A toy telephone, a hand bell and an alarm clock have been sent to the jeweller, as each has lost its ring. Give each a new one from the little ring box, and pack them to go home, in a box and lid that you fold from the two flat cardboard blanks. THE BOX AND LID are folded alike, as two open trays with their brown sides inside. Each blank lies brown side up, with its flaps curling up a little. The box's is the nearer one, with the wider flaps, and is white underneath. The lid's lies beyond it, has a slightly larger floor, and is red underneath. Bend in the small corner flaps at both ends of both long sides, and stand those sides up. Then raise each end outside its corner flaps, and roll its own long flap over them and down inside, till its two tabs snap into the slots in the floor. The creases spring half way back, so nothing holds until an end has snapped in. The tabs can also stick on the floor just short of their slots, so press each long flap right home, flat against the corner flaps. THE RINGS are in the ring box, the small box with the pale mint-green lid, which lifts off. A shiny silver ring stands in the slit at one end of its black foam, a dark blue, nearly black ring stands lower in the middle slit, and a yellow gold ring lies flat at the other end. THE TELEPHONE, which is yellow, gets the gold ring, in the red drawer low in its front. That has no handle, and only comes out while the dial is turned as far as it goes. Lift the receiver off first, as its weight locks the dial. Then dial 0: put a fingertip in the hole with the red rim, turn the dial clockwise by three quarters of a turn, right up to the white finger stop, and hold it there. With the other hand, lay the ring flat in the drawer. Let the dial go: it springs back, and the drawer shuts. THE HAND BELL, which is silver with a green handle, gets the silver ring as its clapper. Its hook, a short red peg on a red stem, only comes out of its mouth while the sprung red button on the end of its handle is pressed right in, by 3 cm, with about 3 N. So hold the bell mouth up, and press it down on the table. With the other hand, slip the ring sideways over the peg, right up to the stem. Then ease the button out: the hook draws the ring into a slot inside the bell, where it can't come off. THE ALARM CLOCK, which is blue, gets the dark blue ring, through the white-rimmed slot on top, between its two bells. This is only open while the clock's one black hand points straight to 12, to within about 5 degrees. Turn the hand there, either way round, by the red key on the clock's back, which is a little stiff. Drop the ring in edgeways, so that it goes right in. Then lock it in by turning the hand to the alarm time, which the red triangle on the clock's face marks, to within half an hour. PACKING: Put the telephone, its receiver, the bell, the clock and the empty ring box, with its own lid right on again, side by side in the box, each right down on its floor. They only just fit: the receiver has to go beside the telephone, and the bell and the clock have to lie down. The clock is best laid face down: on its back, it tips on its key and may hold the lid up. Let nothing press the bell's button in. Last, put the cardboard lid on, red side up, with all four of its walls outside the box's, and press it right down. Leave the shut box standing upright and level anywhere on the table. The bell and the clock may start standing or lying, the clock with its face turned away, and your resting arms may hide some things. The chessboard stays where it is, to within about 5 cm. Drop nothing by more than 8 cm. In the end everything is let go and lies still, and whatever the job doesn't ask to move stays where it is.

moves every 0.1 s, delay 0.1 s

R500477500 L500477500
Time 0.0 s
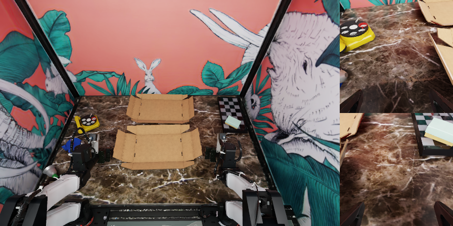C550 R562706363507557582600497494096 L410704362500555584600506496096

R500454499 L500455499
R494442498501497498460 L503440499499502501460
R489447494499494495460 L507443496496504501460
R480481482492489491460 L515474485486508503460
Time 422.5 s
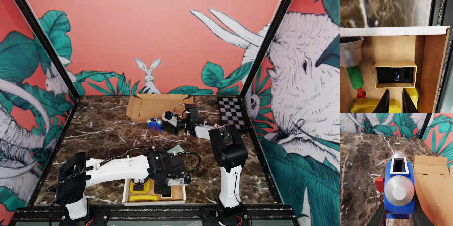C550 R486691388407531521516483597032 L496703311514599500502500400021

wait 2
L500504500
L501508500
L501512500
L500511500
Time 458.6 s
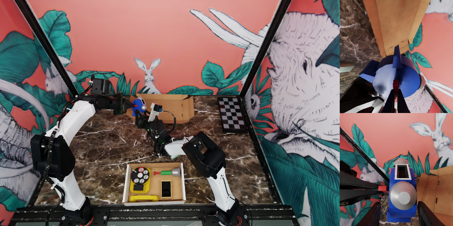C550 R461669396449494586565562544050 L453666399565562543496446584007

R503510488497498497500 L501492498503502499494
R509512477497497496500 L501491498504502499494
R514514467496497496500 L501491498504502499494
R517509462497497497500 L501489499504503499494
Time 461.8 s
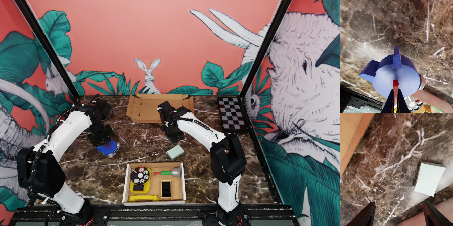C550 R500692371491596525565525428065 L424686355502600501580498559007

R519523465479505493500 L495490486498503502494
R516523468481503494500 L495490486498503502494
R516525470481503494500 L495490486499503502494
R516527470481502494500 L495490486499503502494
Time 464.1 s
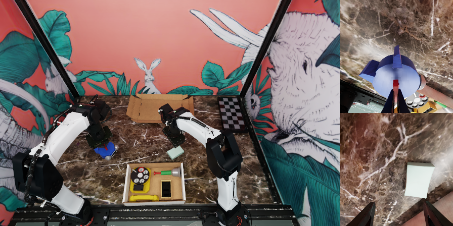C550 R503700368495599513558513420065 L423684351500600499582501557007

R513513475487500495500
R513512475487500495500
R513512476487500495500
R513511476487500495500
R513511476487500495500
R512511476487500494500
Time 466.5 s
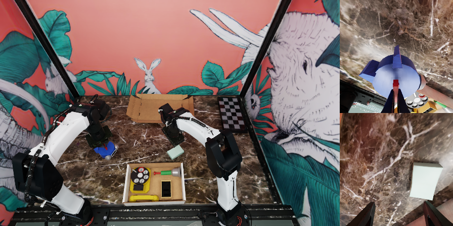C550 R502700370493599515557517420065 L423684351500600499582500557007

R509502487494500496500 L500499500
R509501486494500496500 L500498500
R509502486494500496500 L500499500
R509503487494500496500 L500501499
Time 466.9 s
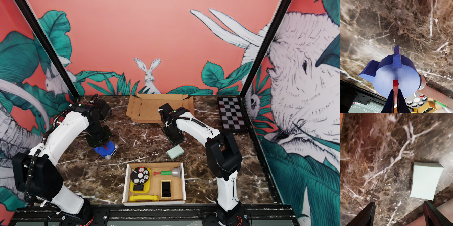C550 R501700370492598516557517420065 L423683351500600500582500557007

R510503487494500496500 L500502499
R510503487494500496500 L500502499
R510503486493500496500 L500502499
R509503486493500496500 L500502499
R509503486493500496500 L500502499
R509503486493500496500 L500502499
R509503486493500496500 L500502499
R509503486493500496500 L500502499
R509503487494500496500 L500502499
R508502489495500497500 L500502499
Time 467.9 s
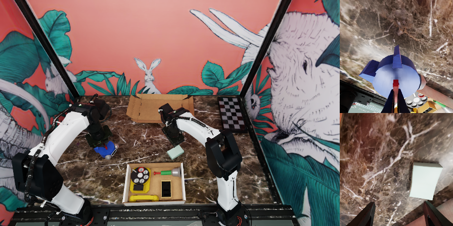C550 R502700369493599515557516420065 L423683351500600500582500557007

R506502491496500497500 L500502499
R505502493497500498500 L500502499
R504501493497500498500
R504501494497500498500
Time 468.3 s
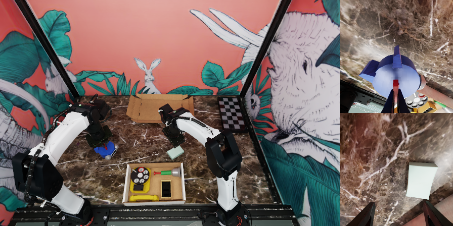C550 R503700368494599513558514419065 L423683351500600499582500557007

R504501494497500498500
R504501494497500498500
R503501495
R503501495
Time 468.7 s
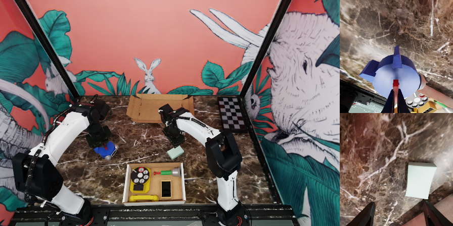C550 R503700368494599513558514419065 L423683351500600499582501557007

R503502495
R504502495
R504502494
R504502494
R504502495
R504501495 L500499500
R504500495 L500498500
R503502495 L500499500
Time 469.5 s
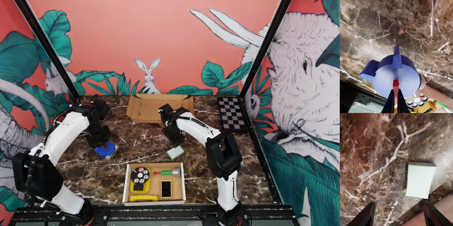C550 R503700368494599513558514419065 L423684351500600499582500557007

R503503495 L500500500
R504504495
R504504494
R504504495
R504504494
R504504494
R504504495
R504504494
R504504494
R503504494
R504504495
R504504495
R504504495
R504504495
R507506489495500497500
R509508485493500496500 L500499499
R510510482491500496500
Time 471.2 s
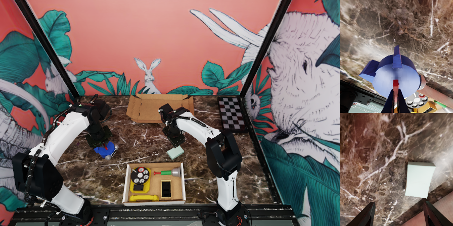C550 R503700368495599512558513419065 L423684351500600499582500557007

R509509484492500496500
R509510484492500496500
R508511484492500496500
R509512483492500496500
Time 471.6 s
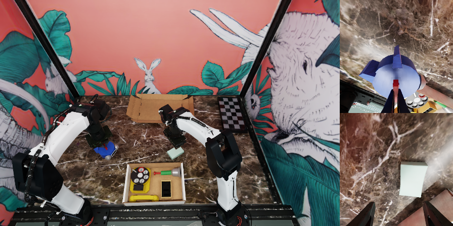C550 R505700365497600508558508419065 L423684351500600499582500557007

R509512482491500496500
R509512481491500496500
R507510483492500497500
R506509486493500498500
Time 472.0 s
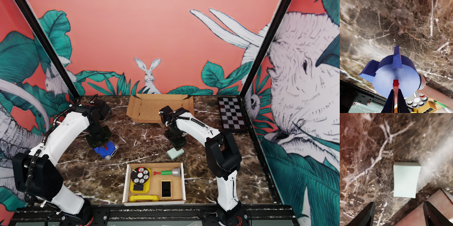C550 R506702363500600505558504419065 L423684351500600499582500557007

R505508488494500498500
R504508489494500499500
R504507489494500499500
R504507489494500499500
R504507490495500499500
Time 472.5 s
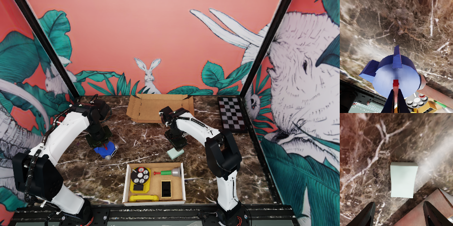C550 R507702362500600503558503419065 L423684351500600499582500557007

R503507490495500499500
R503507490495500499500
R503507490495500499500
R503507490495500499500
R503507490495500499500
R503506491496500499500
R502504494497500499500
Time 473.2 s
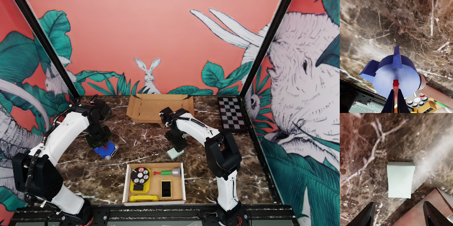C550 R507703361501600501558500419065 L423683351500600499582501557007

R501502497
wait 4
R502510500499502500500
R504519500500504500500
R503519501500504500500
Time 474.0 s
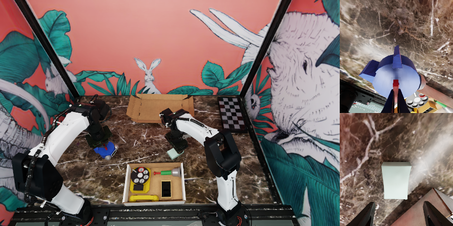C550 R508705359502600498558497418065 L423683351500600499582501557007

R500519504501503501500
R496515508503502502500
R496515508503501502500
R497511507503501502500
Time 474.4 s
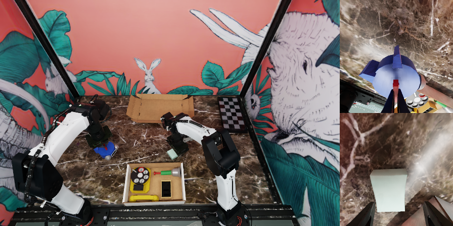C550 R509710358503600496556495417065 L423683351500600499582501557007

R497509507503501502500
R497508506503501502500
R497509506503501502500
R498511505
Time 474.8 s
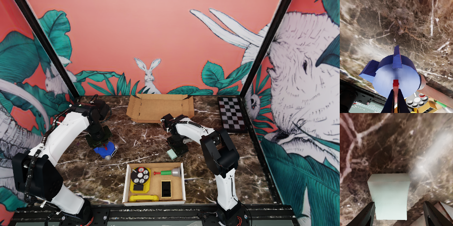C550 R509714359503600497555496417065 L423683351500600499582501557007

R498514504
R498515504
R499515504
R499515503
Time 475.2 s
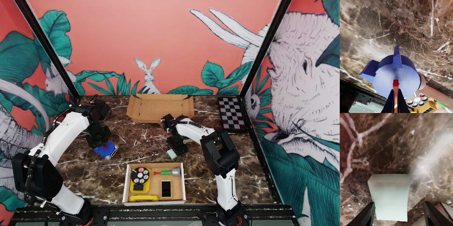C550 R509714359502600497555497417065 L423683351500600499582501557007

R499515503
R499515503
R499515503
R499515503
R499515503
R499515503
R499515503
R499515503
R499515503
R499515503
R499515503
R499516504
R498517504
R499516504
R499515503
R499515503
R499515503
R499515503
R499515503
R499515503
R499515503
R499515503
R499515503
R499515503
R499515503
R499515503
R499515503
R499515503
R499507503
R499499503
R499491503
R498483504
R498486504
R498492505
R499498504
